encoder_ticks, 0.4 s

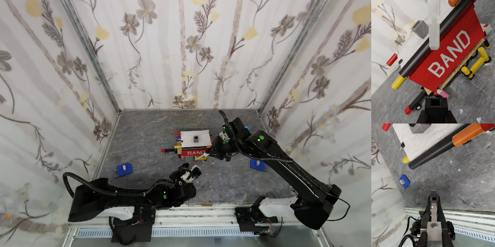R joints 39 75 83 -62 -19 71, 213 -57 272, 20 59 -78, -36 -70 -62, 15. L joints -80 71 29 3 -60 6, 194 53 156, 92 -24 -30, -38 -68 -62, 19. Camera -127 63 893, 64 -2 -77, -1 -100 1
2493,2899,2989,1342,1832,2861,15,1142,2853,2378,2084,1364,2117,19

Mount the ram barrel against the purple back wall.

2518,2896,2930,1409,1832,2890,0,1143,2848,2378,2089,1359,2119,8
